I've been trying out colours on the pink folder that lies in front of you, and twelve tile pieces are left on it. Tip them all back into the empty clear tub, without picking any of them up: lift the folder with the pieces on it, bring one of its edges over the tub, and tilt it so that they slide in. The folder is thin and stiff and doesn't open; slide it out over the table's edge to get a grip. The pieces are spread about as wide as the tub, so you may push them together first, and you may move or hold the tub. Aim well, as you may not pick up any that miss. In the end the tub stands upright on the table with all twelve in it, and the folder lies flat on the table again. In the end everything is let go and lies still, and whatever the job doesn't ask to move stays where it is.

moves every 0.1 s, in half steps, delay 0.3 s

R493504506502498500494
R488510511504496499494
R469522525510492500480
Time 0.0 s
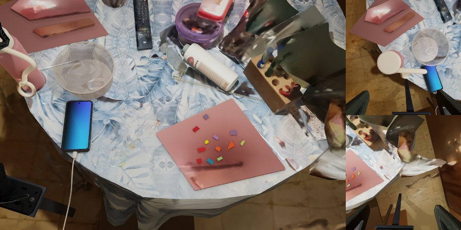C567 R626636288514588544596498472092 L413636353514588545596499473092

R455526535516488498483
R434538544520486499470
R424548552525484501478
R418562555525484503471
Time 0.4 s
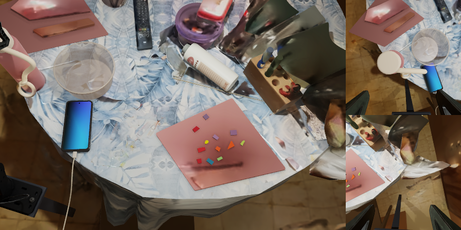C567 R623641291512588546597499477075 L413636353514588545596499473092

R418570555524484505481
R418576553522484505477
R420578553521486503486
R423580550521486503484
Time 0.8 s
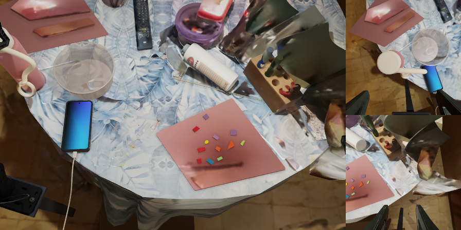C567 R611651303506580560600500491036 L413636353514588545596499473092

R427580549521486501491
R429588551517486502493
R429600551515484501500
R433604548513486501493
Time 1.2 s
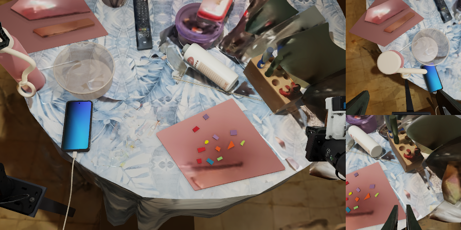C567 R596665314497569572600501503011 L413636353514588545596499473092

R436602545511486502500
R445590537508488500500
R454580531506490501500
R468554520504492501500
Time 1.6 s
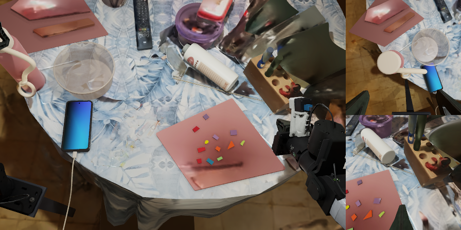C567 R584680325488559580599500515000 L413636353514588545596499473092

R478536513502496500500
R487516507
R491504506
R497500503
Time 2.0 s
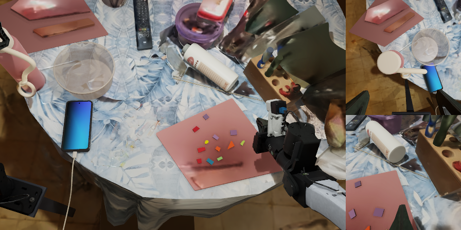C567 R577693330483555582598500521000 L413636353514588545596499473092

R497498503
R497498503
R497498503
hold
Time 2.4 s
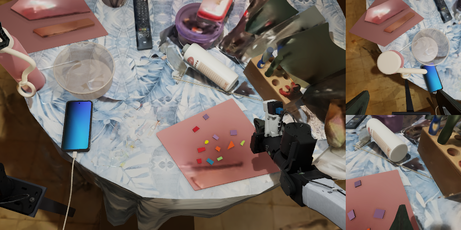C567 R576694331482555582598500522000 L413636353514588545596499473092

hold
hold
hold
R501508504504500501500 L510498498502502502500
R499518504509500502500 L518498496505506503500
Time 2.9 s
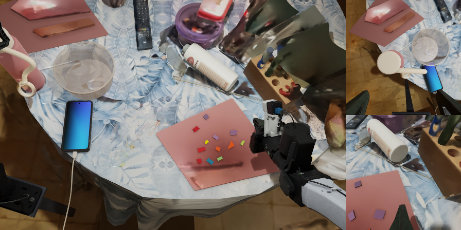C567 R576694331482555582598499521000 L413636353514588545596499473092

R500548502511500504500 L544496488512512506500
R502572500511500504500 L563494482520516508500
R503582493 L573494471525518509500
R504580489 L569500468525516509500
